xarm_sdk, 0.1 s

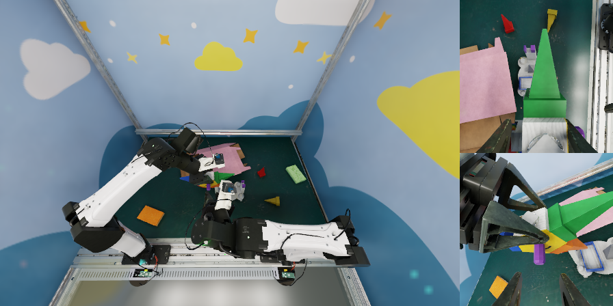R 163 0 284, 88 32 -36, 14 -88 -46, 36. L 246 13 288, 12 -54 -83, -99 -13 -6, 52. Camera -52 -56 800, 63 -2 -78, -1 -100 2
right.set_servo_cartesian([163.2, 0.3, 283.8, -128.1, -54.7, -37.3])
right.set_gripper_position(334)
left.set_servo_cartesian([245.9, 13.0, 287.5, -175.7, -33.3, -85.1])
left.set_gripper_position(484)

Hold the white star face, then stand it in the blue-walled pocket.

right.set_gripper_position(335)
left.set_servo_cartesian([245.0, 12.9, 287.6, -176.3, -33.2, -85.2])
left.set_gripper_position(622)
